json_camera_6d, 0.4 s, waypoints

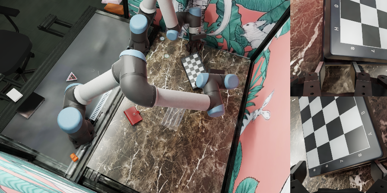R 362 -74 1247, -21 0 98, 97 9 21, 85. L 345 -297 1391, 11 83 55, -97 20 -11, 36. Camera 1135, 0 -46 -89
{"right": {"position": [0.362, -0.074, 1.247], "rotation": [0.088, -0.996, 0.014, 0.973, 0.089, 0.213], "gripper": 0.085}, "left": {"position": [0.345, -0.297, 1.391], "rotation": [0.202, 0.521, -0.830, -0.973, 0.202, -0.110], "gripper": 0.036}}

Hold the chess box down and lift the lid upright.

{"right": {"position": [0.347, -0.081, 1.220], "rotation": [0.017, -1.000, 0.007, 0.986, 0.018, 0.165], "gripper": 0.074}, "left": {"position": [0.342, -0.289, 1.397], "rotation": [0.204, 0.516, -0.832, -0.973, 0.201, -0.114], "gripper": 0.036}}
